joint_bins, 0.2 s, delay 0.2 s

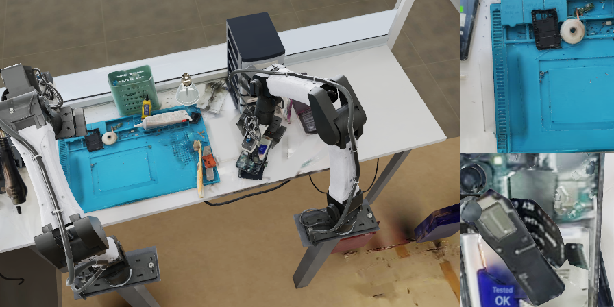R joints 23 111 79 -62 -9 -118, 302 -154 42, -12 13 -98, 64 77 2, 92. L joints 11 77 99 -84 5 12, 273 349 306, 48 1 -88, -2 -100 -2, 92. Camera -341 85 1106, 50 -11 -86, -23 -97 0

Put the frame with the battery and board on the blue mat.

128 129 128 128 128 128 255 128 128 128 128 128 128 255
